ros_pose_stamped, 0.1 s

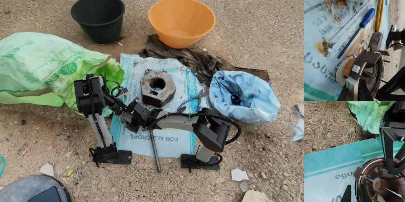R 165 169 79, 17 62 -76, 97 -25 1, 14. L 241 191 54, -28 -75 -60, -39 -48 79, 17. Camera -159 35 894, 50 1 -87, 6 -100 2
right_pose: {position: {x: 0.1655, y: 0.1689, z: 0.0787}, orientation: {x: -0.742, y: -0.575, z: -0.275, w: 0.208}}
right_gripper: {position: 0.0137}
left_pose: {position: {x: 0.2409, y: 0.1908, z: 0.0544}, orientation: {x: 0.859, y: -0.246, z: -0.035, w: 0.448}}
left_gripper: {position: 0.0168}

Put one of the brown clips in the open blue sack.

right_pose: {position: {x: 0.1655, y: 0.1685, z: 0.0795}, orientation: {x: -0.746, y: -0.567, z: -0.275, w: 0.213}}
right_gripper: {position: 0.0133}
left_gripper: {position: 0.0103}
